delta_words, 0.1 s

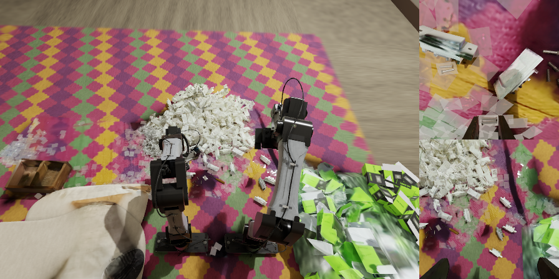R 231 680 461, 0 89 46, 100 1 -3, 92. L -117 941 474, -1 100 3, 60 3 -80, 21. Camera 986, 2 82 57, 100 -2 0

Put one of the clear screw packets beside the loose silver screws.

R right 0 L left 1 down 3 near 21 cw 12 tipleft 1 close 5
